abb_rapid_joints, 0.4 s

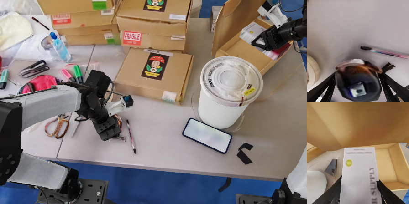R joints -8 125 113 -49 -31 -43, 537 -283 162, 48 47 -74, 69 -73 -2, 60. L joints -14 85 39 -36 6 42, 233 226 20, 11 -13 -98, -83 -56 -2, 95. Camera -75 0 718, 51 10 -86, 10 -99 -6
T_ROB_R: MoveAbsJ [-7.6,125.3,112.8,-48.9,-31.5,-42.5], vmax, fine, tool0;
T_ROB_R: g_MoveTo 60.0;
T_ROB_L: MoveAbsJ [-13.6,84.7,38.9,-36.1,6.0,41.7], vmax, fine, tool0;
T_ROB_L: g_MoveTo 94.5;

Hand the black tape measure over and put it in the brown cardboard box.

T_ROB_R: MoveAbsJ [-7.8,131.8,118.8,-47.0,-35.9,-45.9], vmax, fine, tool0;
T_ROB_R: g_MoveTo 50.1;
T_ROB_L: MoveAbsJ [-13.7,84.8,38.8,-36.0,6.5,41.1], vmax, fine, tool0;
T_ROB_L: g_MoveTo 94.6;
